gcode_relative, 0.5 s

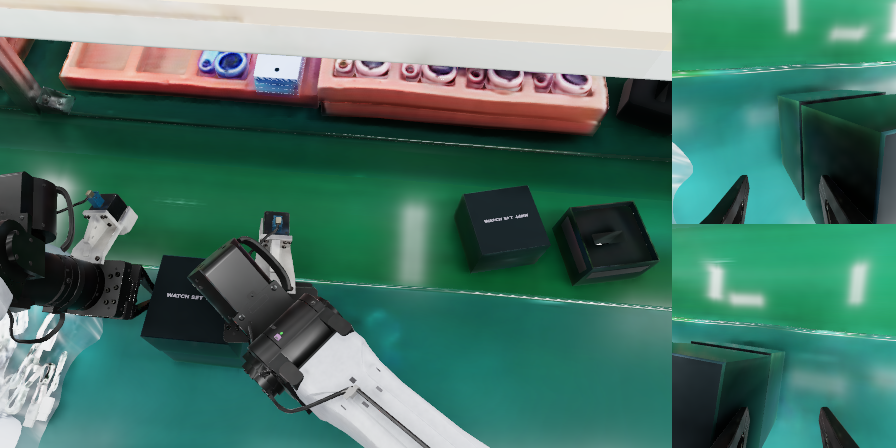R 294 67 134, 48 24 -84, 12 -97 -21, 51. L 287 241 122, 22 -31 -92, -8 -95 30, 52. Camera 85 -41 769, 45 4 -89, 9 -100 0

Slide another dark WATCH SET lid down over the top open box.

T1 G91 G1 X1.5 Y-31.4 Z-2.1 A-4.5 B0.6 C-2.6 S42.5
T2 G91 G1 X2.1 Y25.2 Z-1.2 A3.2 B0.0 C0.6 S41.9
